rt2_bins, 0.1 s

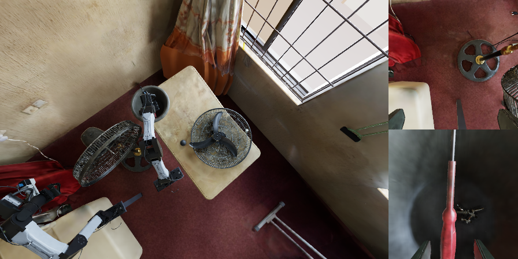R 516 -385 96, 47 -7 -88, -17 -99 -1, 43. L 276 278 318, 47 2 -88, 2 -100 -1, 92. Camera 16 -441 1201, 17 -11 -98, -51 -86 1

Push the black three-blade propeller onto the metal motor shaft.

0 121 123 147 126 134 129 116 128 128 128 128 128 128 0
